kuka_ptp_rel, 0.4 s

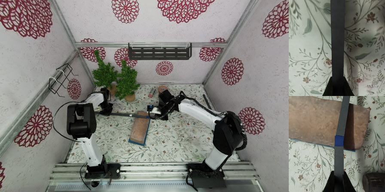R joints 33 105 81 -50 -23 -49, 302 -26 123, 3 48 -88, 100 -6 1, 14. L joints 5 115 81 -55 -2 -74, 375 341 43, 3 4 -100, 98 -21 2, 14. Camera -56 59 795, 63 0 -77, -1 -100 0

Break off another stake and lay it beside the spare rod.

R: PTP_REL {A1 10.90, A2 -7.57, A3 -9.83, A4 9.35, A5 18.60, A6 29.04}
R: GRIP(0.0)
L: PTP_REL {A1 -0.31, A2 -0.21, A3 -0.26, A4 0.37, A5 -0.53, A6 -0.76}
L: GRIP(0.0)
